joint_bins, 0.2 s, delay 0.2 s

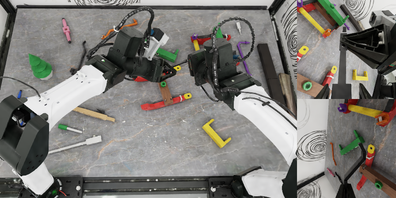R joints 22 84 56 -13 0 90, 391 -148 170, 70 28 -66, -61 -25 -75, 4. L joints -37 107 78 -11 36 -22, 347 -73 182, 16 -84 -52, -59 -50 63, 40. Camera -7 5 853, 36 -2 -93, -1 -100 2

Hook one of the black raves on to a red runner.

128 128 128 128 128 128 0 128 128 128 128 128 128 87
